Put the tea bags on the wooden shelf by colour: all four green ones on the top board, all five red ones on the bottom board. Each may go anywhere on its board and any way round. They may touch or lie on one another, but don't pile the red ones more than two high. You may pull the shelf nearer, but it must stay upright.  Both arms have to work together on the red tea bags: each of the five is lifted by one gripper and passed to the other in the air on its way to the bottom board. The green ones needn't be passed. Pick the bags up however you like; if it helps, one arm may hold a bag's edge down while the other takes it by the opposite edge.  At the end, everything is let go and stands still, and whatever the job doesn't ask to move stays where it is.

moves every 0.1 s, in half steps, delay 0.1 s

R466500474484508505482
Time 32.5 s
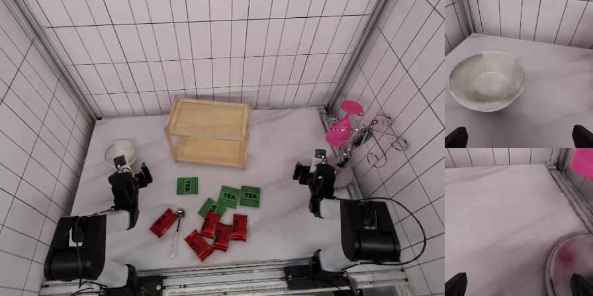C556 R586717380512544589599498487092 L412712374476535591596493528092

R433500448465516508482
R392498427453518509490
R387500419447522509500
R390512409439524508500
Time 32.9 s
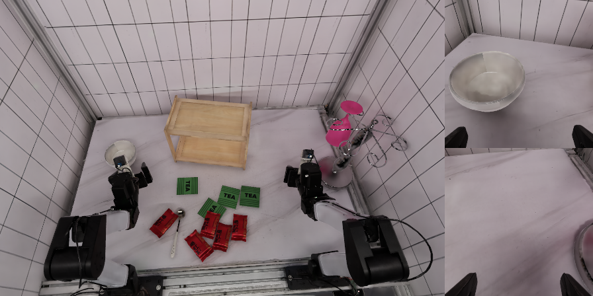C556 R566714374507557582599502490074 L412712374476535591596493528092

R394522399435526506500
R394516397436528504500
R392512399438528502500
R392512397438526500500
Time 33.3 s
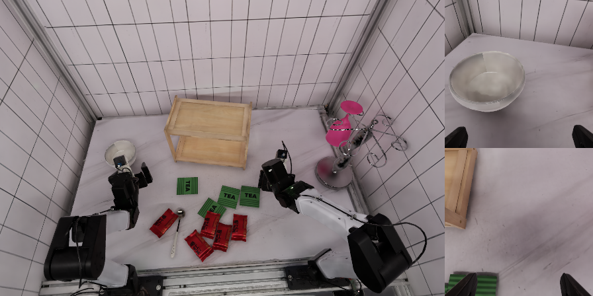C556 R541714362504579562599506487074 L412712374476535591596493528092

R394508395438524500500
R392504397438522500500
R386504397438522502500
R384502394438520502500
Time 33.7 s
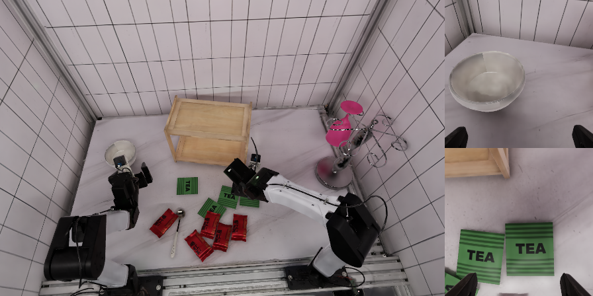C556 R517714350502593538598505481074 L412712374476535591596493528092

R385502392438518500500
R382498398440514500500
R380498406444512500500
R427526425456510495500
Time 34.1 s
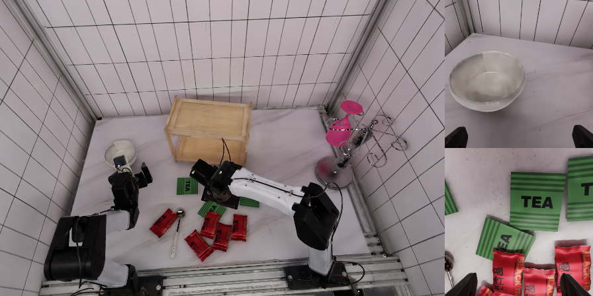C556 R492713338496599513597507476074 L412712374476535591596493528092

R472552442469506490500
R513548461479506485500
R519530477487504485500
R517518485491502487500
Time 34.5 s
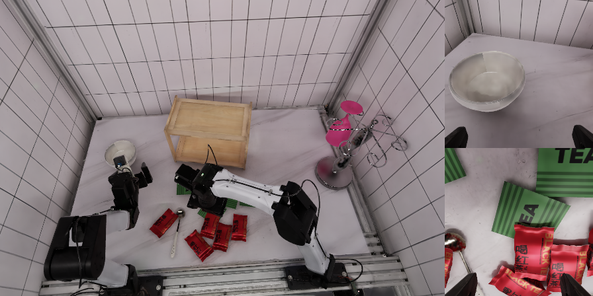C556 R486718332496600502596504474074 L412712374476535591596493528092

R517512487493502490500
R517512487493502490500
R517512487495502488500
R517512489495500490500
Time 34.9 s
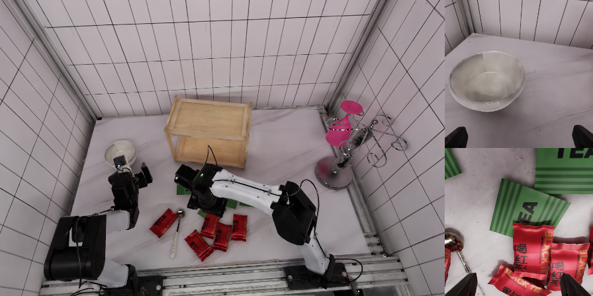C556 R487719332498600500596503473074 L412712374476535591596493528092

R510506493497500492500
R506500496
hold
R498496502
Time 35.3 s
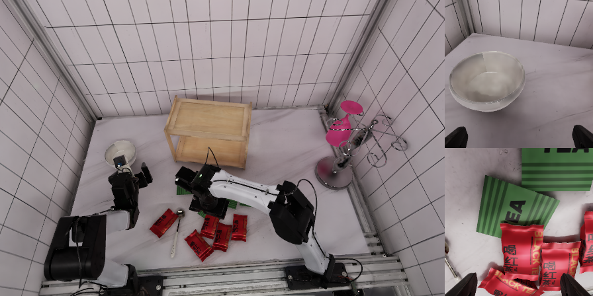C556 R489720330502600498596498473074 L412712374476535591596493528092

R496496502
R496496504
R496496504
R496498504
hold
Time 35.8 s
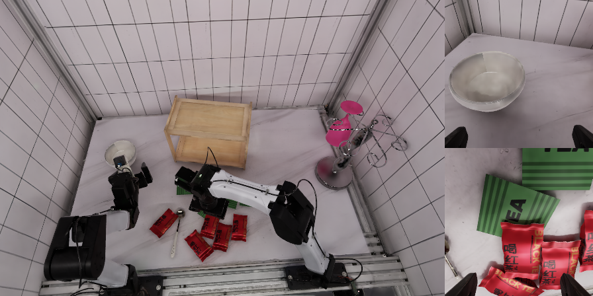C556 R488719330501600498596499473074 L412712374476535591596493528092

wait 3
R500516504502500502500
R498530506504500504500
R502546504
R506552502
